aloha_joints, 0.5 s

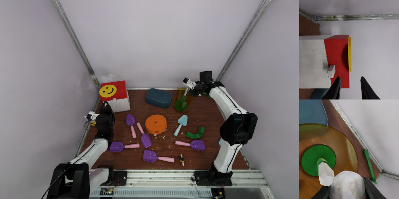R joints 4 115 109 -43 -4 -50, 541 -258 206, 64 11 -76, 65 -61 45, 44. L joints 0 69 25 44 -17 -89, 381 352 236, 96 29 0, 0 -1 100, 36. Camera -49 63 800, 64 1 -77, 0 -100 -1
[-0.002, 1.205, 0.442, 0.776, -0.302, -1.549, 0.39, 0.062, 2.007, 1.907, -0.746, -0.067, -0.867, 0.48]

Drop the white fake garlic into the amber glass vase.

[-0.002, 1.205, 0.442, 0.776, -0.302, -1.549, 0.39, 0.062, 1.999, 1.835, -0.685, -0.062, -0.868, 0.00]
